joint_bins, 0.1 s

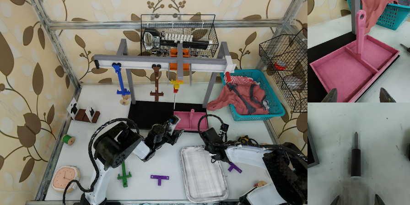R joints 28 87 31 -10 35 48, 293 -256 27, 57 -33 -75, -47 -88 4, 40. L joints -43 122 48 57 5 0, 370 -61 67, 64 -71 -29, -74 -67 2, 52. Camera -115 49 881, 62 2 -78, 0 -100 -2

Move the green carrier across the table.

128 127 128 128 128 128 109 129 106 122 94 122 116 148
